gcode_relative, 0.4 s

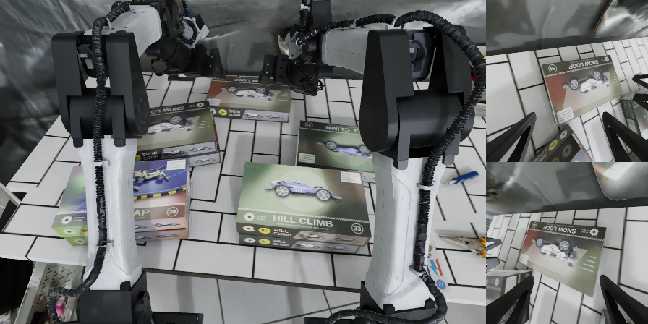R 548 -54 104, 56 38 -74, 16 -92 -35, 94. L 568 129 110, 43 -47 -77, -36 -87 34, 94. Camera -90 7 558, 64 3 -77, 4 -100 -1

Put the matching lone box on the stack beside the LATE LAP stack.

T1 G91 G1 X7.3 Y-4.9 Z-4.3 A-0.3 B-0.2 C-0.6 S94.0
T2 G91 G1 X8.6 Y-4.6 Z-4.4 A0.3 B0.4 C-0.1 S94.0
